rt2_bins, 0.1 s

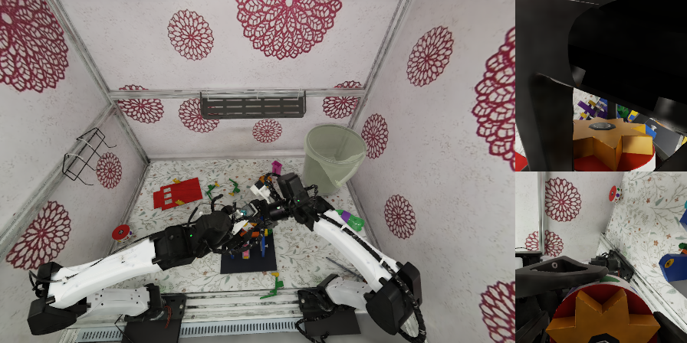R 189 -25 291, -8 92 -38, 25 -35 -90, 91. L 192 -18 288, 62 -58 -53, -78 -55 -31, 72. Camera -116 -46 884, 65 -3 -76, -4 -100 0

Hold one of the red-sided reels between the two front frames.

0 128 126 129 128 128 128 9 127 128 128 128 128 128 173
